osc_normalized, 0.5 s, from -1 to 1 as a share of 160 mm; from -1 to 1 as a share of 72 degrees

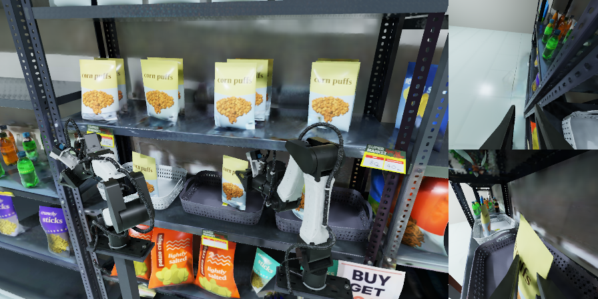R 307 -34 174, 57 82 0, 82 -57 -3, 20. L 63 543 198, -1 89 -45, 100 5 8, 30. Camera -597 -207 675, 89 23 -40, 25 -97 0

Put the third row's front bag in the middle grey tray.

[-0.003, -0.004, -0.005, 0.001, 0.007, -0.001, -0.24, 0.000, 0.000, 0.000, 0.000, 0.000, 0.000, 0.36]
